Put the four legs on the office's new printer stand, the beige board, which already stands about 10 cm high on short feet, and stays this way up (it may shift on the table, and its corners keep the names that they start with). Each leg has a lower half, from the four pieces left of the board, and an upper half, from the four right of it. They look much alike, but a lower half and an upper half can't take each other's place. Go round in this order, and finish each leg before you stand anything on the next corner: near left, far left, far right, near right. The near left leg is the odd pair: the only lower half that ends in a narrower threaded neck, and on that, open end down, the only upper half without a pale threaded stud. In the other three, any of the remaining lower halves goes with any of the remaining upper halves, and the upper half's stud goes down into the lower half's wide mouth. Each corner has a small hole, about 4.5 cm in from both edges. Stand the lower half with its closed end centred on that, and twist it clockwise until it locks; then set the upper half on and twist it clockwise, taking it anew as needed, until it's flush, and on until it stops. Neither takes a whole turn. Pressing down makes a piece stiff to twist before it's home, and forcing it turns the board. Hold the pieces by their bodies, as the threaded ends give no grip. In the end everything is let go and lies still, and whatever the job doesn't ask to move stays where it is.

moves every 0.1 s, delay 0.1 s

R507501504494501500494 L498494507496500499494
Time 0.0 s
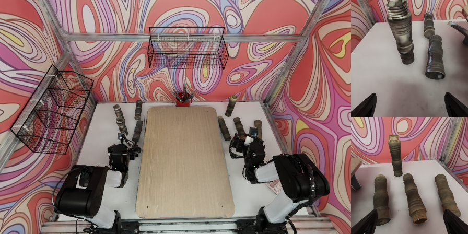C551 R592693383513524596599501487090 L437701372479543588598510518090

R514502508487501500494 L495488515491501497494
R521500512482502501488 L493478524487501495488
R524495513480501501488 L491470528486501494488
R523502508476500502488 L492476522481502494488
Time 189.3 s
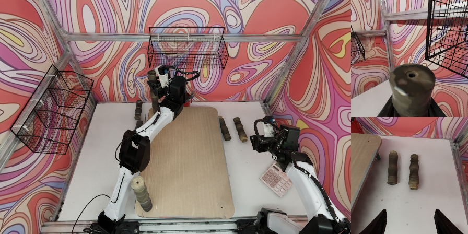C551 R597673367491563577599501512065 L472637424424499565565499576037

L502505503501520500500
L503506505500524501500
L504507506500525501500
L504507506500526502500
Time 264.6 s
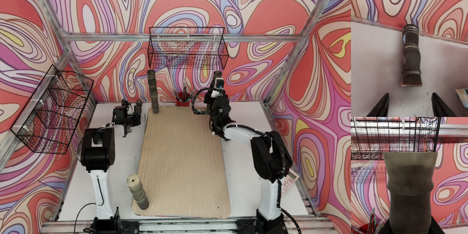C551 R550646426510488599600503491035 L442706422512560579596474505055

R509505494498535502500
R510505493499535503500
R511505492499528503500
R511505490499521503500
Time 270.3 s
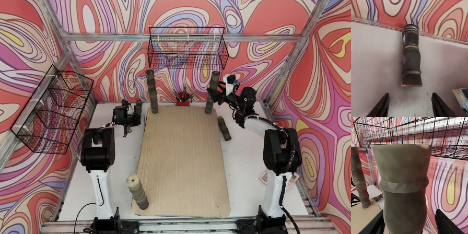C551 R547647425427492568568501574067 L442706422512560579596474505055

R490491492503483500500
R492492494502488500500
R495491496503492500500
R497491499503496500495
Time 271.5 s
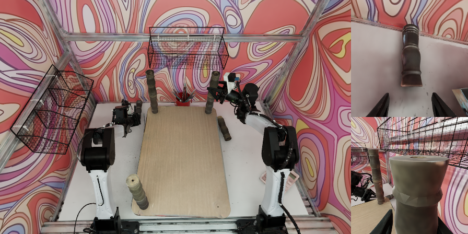C551 R544645423416491553553500585046 L442706422512560579596474505055

R500499500501500500492
R499499500501500500492
R498499499501500500492
R498499499501500500492
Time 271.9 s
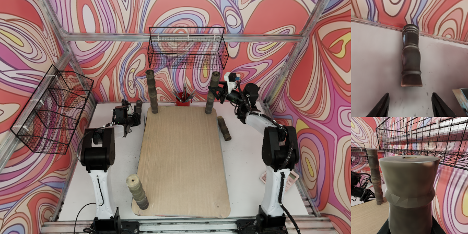C551 R545645424416491554554500584036 L442706422512560579596474505055

R499499499500500500492
R500499499500500500495
R500499499500500500495
R500499499500500500506
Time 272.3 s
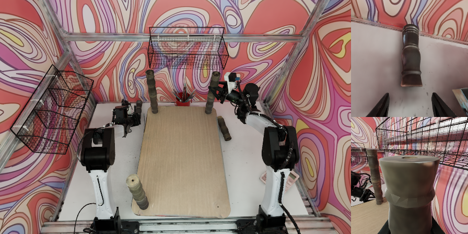C551 R545645424416491554554500584036 L442706422512560579596474505055

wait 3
R500501500500504500500
R500502500500508500500
R501503501500515500500
R502504502499521501500
R502505503499524501500
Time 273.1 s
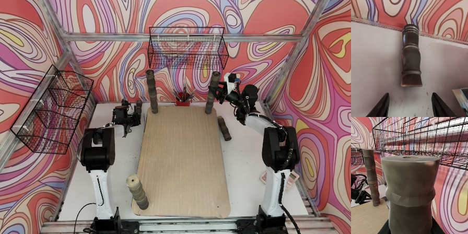C551 R545645424422489562562499578036 L442706422512560579596474505055

R502506504498525501500
R503506504497526501500
R504506505497528501500
R505506504496528501500
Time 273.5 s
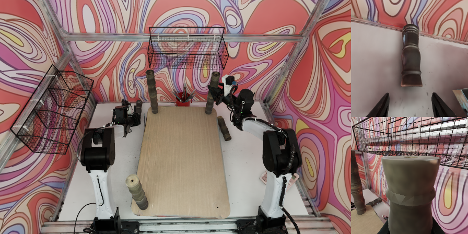C551 R545645425438487578578498562036 L442706422512560579596474505055

R505506503496528501500
R506506502496527501500
R506506501496527501500
R505506499496521501500
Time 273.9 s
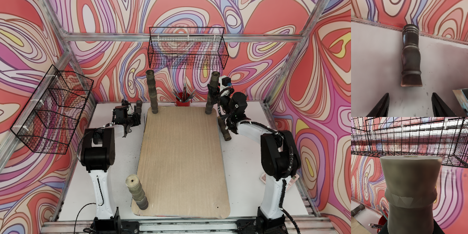C551 R546645427458487590591499542035 L442706422512560579596474505055

R505506498496514501500
R504506497496509501500
R502506496496506500500
R502506496496504500500
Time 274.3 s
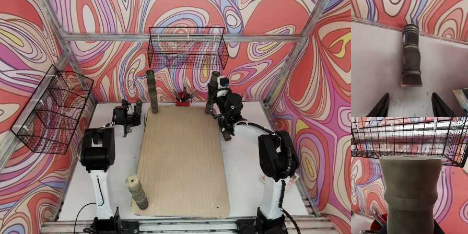C551 R546645427467487594594499533035 L442706422512560579596474505055

R501506496496504500500
R501506497496503500500
R500506498497501500500
R499505499
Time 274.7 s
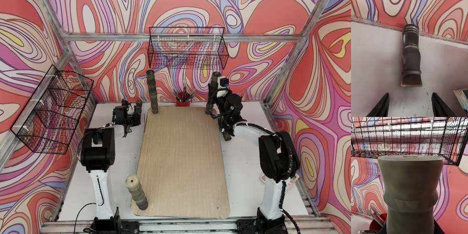C551 R547645426470488595595500530035 L442706422512560579596474505055

R499505499
R498505500
R498505500
R498505500
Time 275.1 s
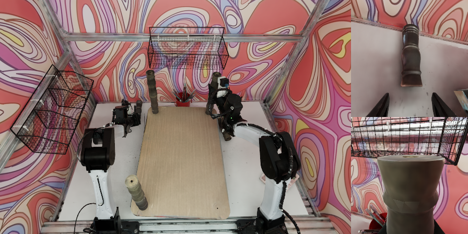C551 R547645426471489595596500529035 L442706422512560579596474505055

R498505500
R498504500
R498504500
R498504500
R498504500
R499504500498504500500
R501504500498509500500
R503504501498517501500
R504504501498523501500
R506504501498527501500
R507504502498529501500
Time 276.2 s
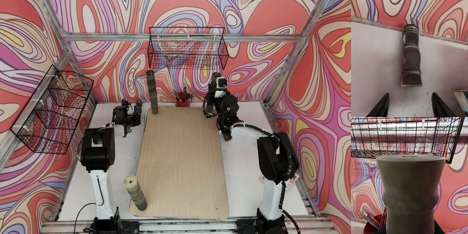C551 R548645426484489598599500516035 L442706422512560579596474505055

R506503503499521501500
R505503505500514501500
R503502505501507501500
R502502506501505500500
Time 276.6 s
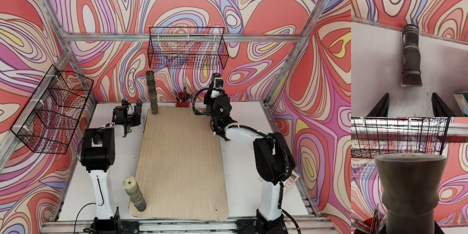C551 R549645425502491600600501498035 L442706422512560579596474505055

R502502506501504500500
R501502506501504500500
R501502505501503500500
R501502504
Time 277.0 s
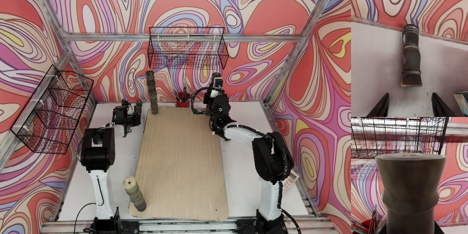C551 R549645425505491599600501495035 L442706422512560579596474505055

R500502502
R500501502
R500502502
R500502502
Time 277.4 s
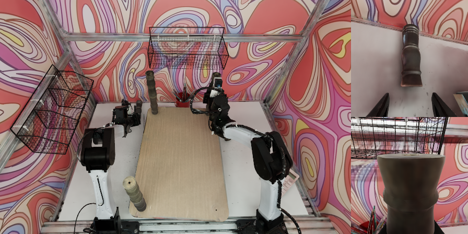C551 R549645426507490599600501493035 L442706422512560579596474505055

hold
hold
hold
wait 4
R501501501500500500531 L500502507501502501510
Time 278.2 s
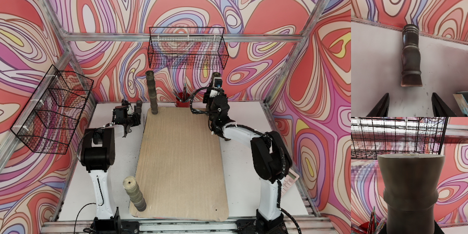C551 R549645426507490599600501493035 L442706422512560579596474505055

R501501500500500500531 L500504515502503502510
R500497487501500500518 L500508525504504503506
R500482471505500501500 L502514531504506505500
R501476458507499502500 L504519530504507505500
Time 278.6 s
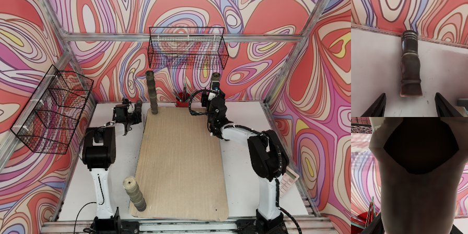C551 R548657426506500600600497494065 L442707428513558581597475503064

R499463450510498503500 L505519529504508506500
R498452453511492506500 L505515525505507505500
R497450458509486508500 L505512523505507505500
R494455463506481509500 L506509519505506504500
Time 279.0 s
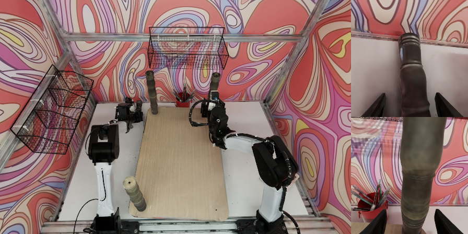C551 R547658413498503600600498502065 L442713435514556581598479497064

R489464464503477508500 L506508518505505504500
R486474466501475507500 L506505512504504503500
R485481467499474506500 L505504508503504502500
R482483468498473506500 L505504504502503502494
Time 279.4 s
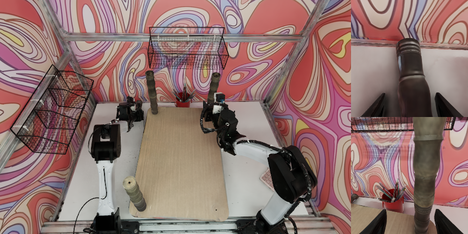C551 R543655403476506597597506524065 L442715439515554582598481495064

R480482467498473506500 L504504504501503502494
R480481466499472506500 L504503504501503501488
R480481466499472505500 L504503504501502501488
R480482466499472505500 L504504502501502501488
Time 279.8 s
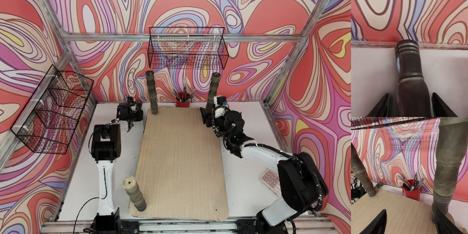C551 R538656396452513587587515547065 L443715440516554583598482493050

R479482466499472505500 L503503501501501501488
R479483465498472505500 L502502501500501500488
R480483465498472505500 L500501500500500500488
R481482465499472506500 L499501500500500500488
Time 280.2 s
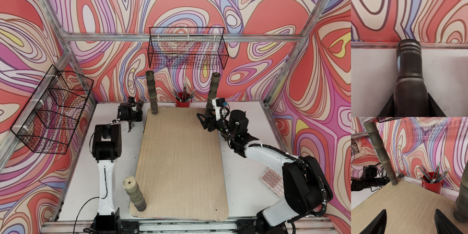C551 R532659388431518570572525565065 L444715440517553583598482492036

R481479465500472506500 L499501499500500500488
R482477466501471506500 L499501499500500500494
R482477467501471506500 L499501499500500500494
R482477468500471507500 L499501499500500500494
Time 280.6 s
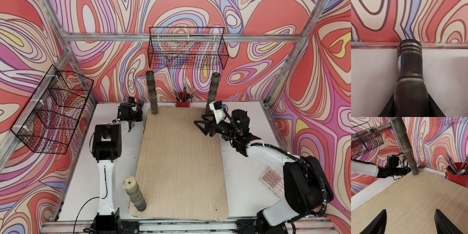C551 R527659380414519548552535578065 L444715440517553583598482492036

R482481469499472506500 L499501499500500500504
R487484477501479505500
R489485478502481504500
R491484480502482505500
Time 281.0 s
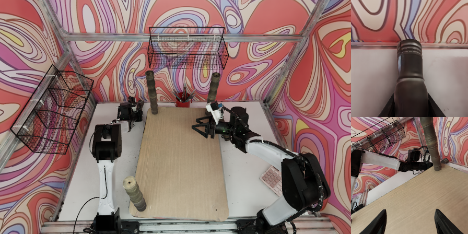C551 R523659373406517529533543584065 L444715440517553583598483492036

R491483481502483505500
R494483485504487504500
R495484486504488503500
R495484487505489503500
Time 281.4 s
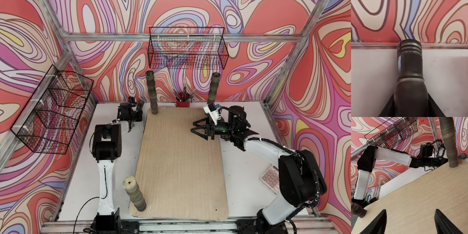C551 R521659369402515515521548585065 L444715440517553583598483491036

R495485488505489504500
R495486488505489504500
R495486488505489504500
R495484489505490503500
